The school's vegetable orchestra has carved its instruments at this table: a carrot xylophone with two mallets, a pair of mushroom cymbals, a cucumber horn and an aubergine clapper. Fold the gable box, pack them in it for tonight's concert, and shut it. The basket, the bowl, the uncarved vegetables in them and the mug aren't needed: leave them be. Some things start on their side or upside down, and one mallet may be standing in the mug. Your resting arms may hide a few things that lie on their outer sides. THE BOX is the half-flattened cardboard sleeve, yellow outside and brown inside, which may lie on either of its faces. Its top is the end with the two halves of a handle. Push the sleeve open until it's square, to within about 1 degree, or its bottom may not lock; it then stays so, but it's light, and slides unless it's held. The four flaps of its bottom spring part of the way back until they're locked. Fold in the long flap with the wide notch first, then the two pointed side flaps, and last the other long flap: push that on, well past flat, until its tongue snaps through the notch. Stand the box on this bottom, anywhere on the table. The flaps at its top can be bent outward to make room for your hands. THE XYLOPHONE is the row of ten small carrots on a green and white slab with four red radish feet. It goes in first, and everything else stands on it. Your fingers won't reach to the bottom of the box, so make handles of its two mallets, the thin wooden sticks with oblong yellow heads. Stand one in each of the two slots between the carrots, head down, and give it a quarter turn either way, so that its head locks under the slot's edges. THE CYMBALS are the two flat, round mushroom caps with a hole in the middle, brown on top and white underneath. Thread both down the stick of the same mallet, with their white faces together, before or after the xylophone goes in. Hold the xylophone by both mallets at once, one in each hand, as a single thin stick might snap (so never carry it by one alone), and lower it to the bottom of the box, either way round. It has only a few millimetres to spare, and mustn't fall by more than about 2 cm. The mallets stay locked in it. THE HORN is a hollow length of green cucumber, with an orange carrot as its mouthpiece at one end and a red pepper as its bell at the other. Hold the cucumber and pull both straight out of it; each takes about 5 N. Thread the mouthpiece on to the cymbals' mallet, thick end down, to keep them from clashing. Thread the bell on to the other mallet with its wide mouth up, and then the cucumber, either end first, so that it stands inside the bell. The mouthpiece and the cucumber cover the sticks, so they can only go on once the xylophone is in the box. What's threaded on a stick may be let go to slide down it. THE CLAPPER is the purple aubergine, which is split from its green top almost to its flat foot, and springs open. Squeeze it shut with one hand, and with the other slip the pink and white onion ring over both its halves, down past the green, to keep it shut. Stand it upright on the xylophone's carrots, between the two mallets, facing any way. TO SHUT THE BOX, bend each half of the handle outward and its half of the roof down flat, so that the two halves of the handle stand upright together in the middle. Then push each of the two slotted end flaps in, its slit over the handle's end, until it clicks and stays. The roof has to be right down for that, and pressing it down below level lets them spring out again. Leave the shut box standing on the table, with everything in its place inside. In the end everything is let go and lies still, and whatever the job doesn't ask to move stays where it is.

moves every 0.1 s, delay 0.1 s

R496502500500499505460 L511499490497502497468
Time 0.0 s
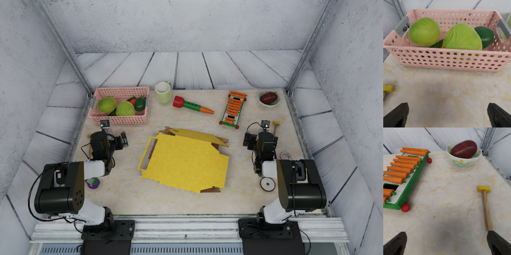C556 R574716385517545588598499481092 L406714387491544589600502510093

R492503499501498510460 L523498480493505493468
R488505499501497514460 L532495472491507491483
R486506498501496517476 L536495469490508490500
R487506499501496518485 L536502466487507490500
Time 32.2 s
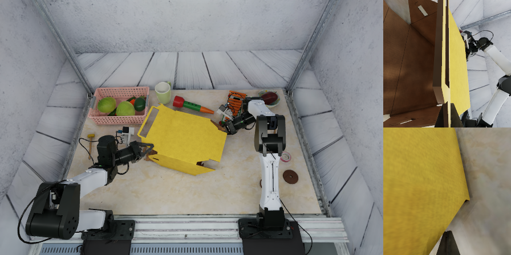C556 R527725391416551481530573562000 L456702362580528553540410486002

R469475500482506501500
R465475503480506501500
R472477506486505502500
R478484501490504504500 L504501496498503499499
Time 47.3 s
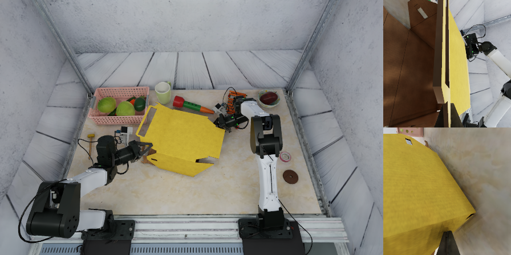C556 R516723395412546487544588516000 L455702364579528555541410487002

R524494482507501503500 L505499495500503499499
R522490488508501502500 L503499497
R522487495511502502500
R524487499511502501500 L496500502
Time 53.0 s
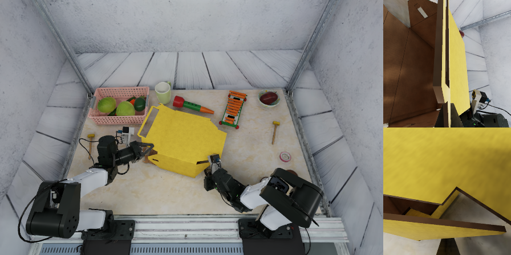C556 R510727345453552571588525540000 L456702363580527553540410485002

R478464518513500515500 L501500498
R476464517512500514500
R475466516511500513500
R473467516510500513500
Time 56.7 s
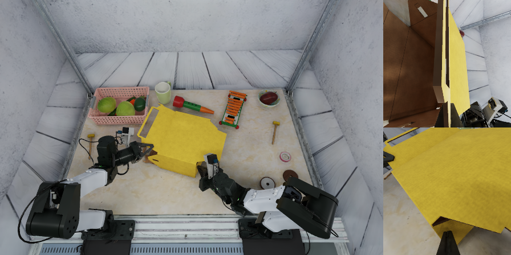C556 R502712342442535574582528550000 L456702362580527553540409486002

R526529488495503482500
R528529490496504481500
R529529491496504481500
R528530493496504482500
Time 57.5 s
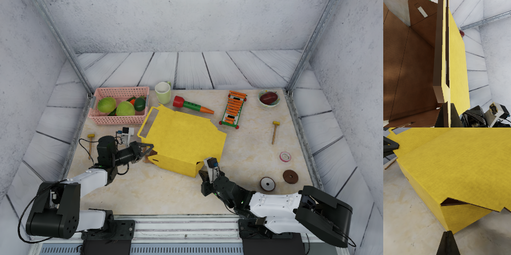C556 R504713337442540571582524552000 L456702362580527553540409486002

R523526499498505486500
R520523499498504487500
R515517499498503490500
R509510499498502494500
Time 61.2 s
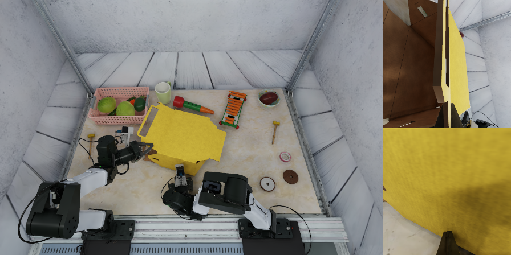C556 R480729346482526595598508517000 L456701363580526554540410485002

R501503501 L501502498
L501501498
L501501499
hold
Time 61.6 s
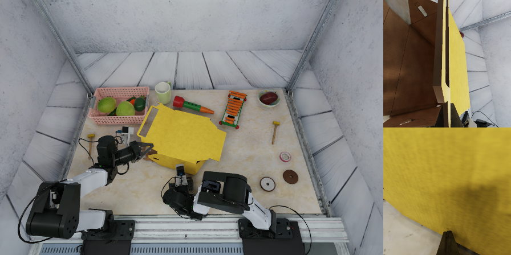C556 R480729347482527595598507516000 L456702363580527554540410485002

hold
hold
R500499500
R501499501
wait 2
R509488485497496500500
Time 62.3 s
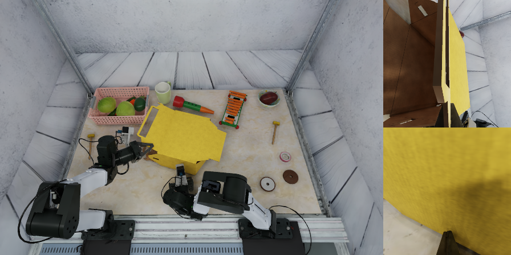C556 R480730347482527595598507516000 L456702363580527553540409486002

R517476470495491499500
R528462467494485498500
R528451472494481501500
R533454480493478499500 L498499502
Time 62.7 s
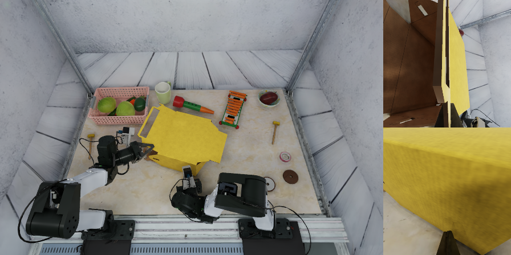C556 R490723341476532592597505524000 L456702362581527552539409486002

R535459483493476496500 L498499502
R536465488494474493500 L499499502
R534471488494472491500 L499500502
R529484494495470487500 L499499502
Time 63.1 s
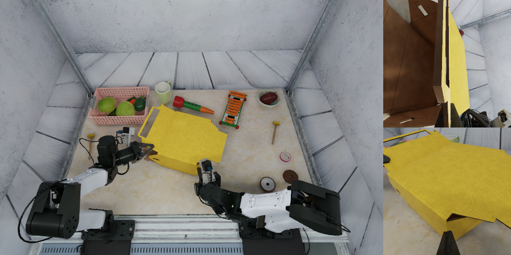C556 R502707338461533586592510538000 L456702362581527552539409486002

R524496498495467485500 L499499502
R518507504495465483500 L499499502
R511508505496462486500 L499499502
R501501508497460492500 L499500502
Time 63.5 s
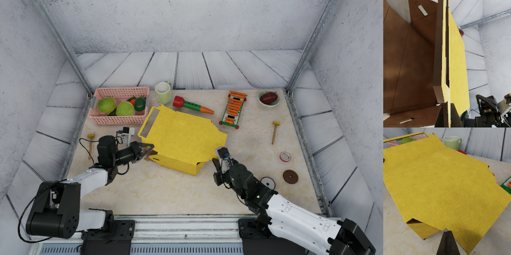C556 R519701345450541576584503554000 L456702362581527552539409486002

R492489510501460498500 L499500502
R485483508504464502500 L499500501
R483481506506468504500 L499499501
R484479505508473505500
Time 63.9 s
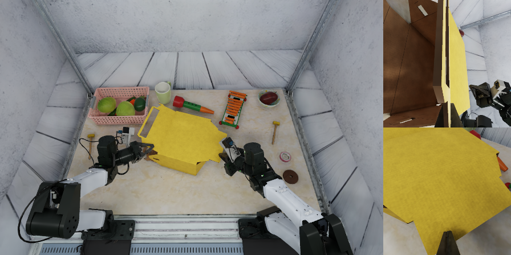C556 R525706353437552558569503572000 L456702362581527552540409486002

R487480508507478505500
R490482508507483504500
R491482506506486504500
R492483505506488504500
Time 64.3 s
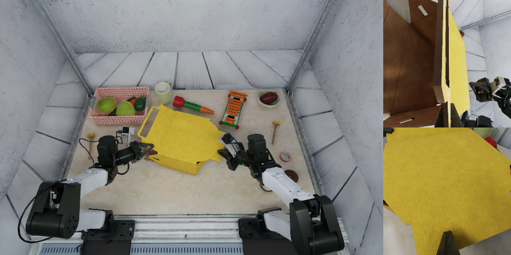C556 R524706356428550548557503582000 L456702362581527553540409486002

R493484505505489504500
R493486505504490503500
R494486506504490503500
R494486505504491503500
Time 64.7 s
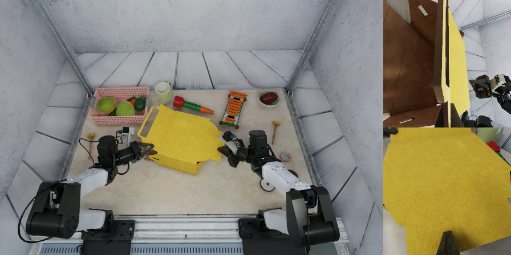C556 R524705359425548545552503585000 L456702362581527553540409486002

R493486502503493503500
R492486499503494503500
R492486498503495503500
R493486498503495503500
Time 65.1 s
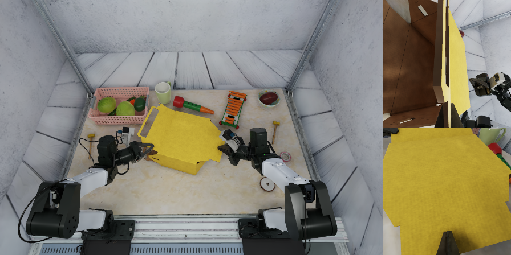C556 R525705360423548543550502587000 L456702362581527553540409486002

R493486498503495503500
R493486498502495503500
R494487499502496503500
R495491499502498502500
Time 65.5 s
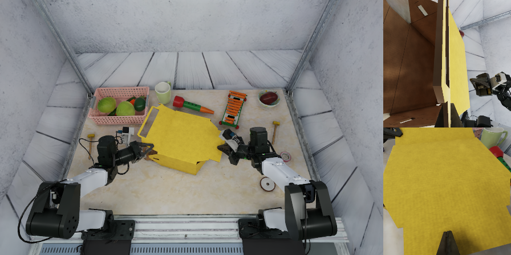C556 R524704360422546542548502588000 L456702362580527553540409486002

R497495498
R499497499
R499498499
hold
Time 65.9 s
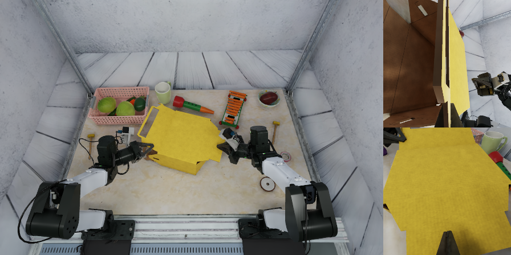C556 R523702360421545541547501588000 L456702362580527553540409486002

hold
hold
R500510503
R500519507
R497528507
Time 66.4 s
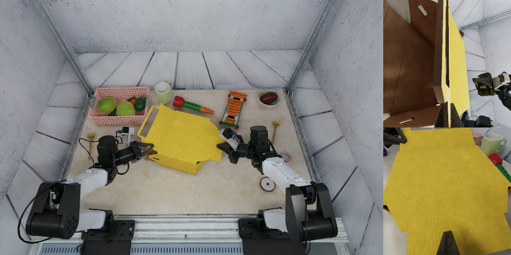C556 R523702361420544542546500589000 L456702362580527553540409486002

R494533506498500501500
R490530506
R488525508502501502500
R485523509502501502500
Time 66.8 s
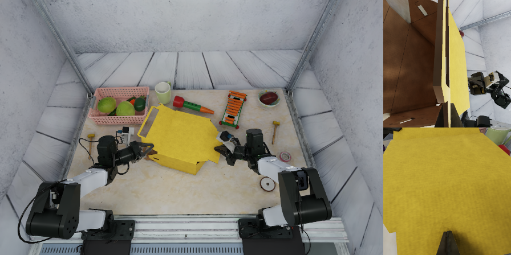C556 R521710362419543540545502589000 L456702363580527553540409486002

R482526507
R479529504497502500500 L503501497
R477531500495502499500 L505501495500504500499
R477527500495502500500 L506501495500505500499
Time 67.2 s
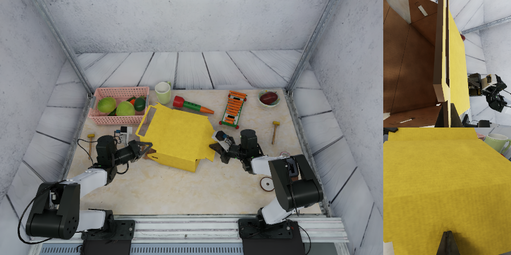C556 R515713366418539543545498589000 L454701364578527556541410487002

R479520503497502500500 L506501495500504500499
R481513505498502501500 L505502495499504500499
R481509506498502502500 L505502495499504500499
R482504509500502502500 L504502496499504500499
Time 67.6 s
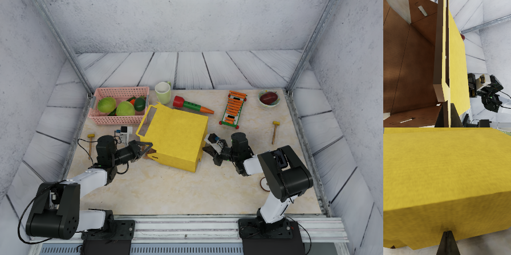C556 R508718366418539541545500589000 L455701364579527556541410486002

R481499511501502502500 L504502496498503499499
R482495511502502502500 L504502496498503499499
R480491511503501503500 L504502496498503499499
R479488511504500503500 L504502496498503499499
